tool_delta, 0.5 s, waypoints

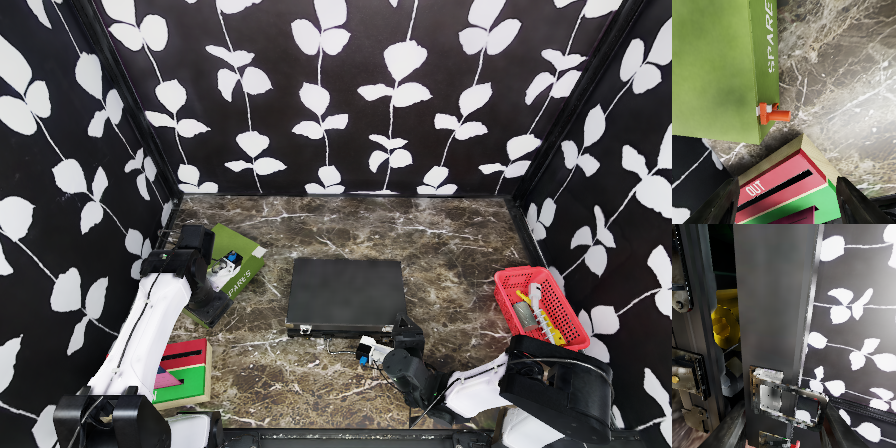R 166 824 367, -2 32 95, -5 -95 32, 46. L -279 729 365, -14 97 20, 83 22 -51, 69. Camera 893, 1 77 64, 100 -1 0

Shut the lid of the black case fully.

R499505496484493510499 L501499500500501500501
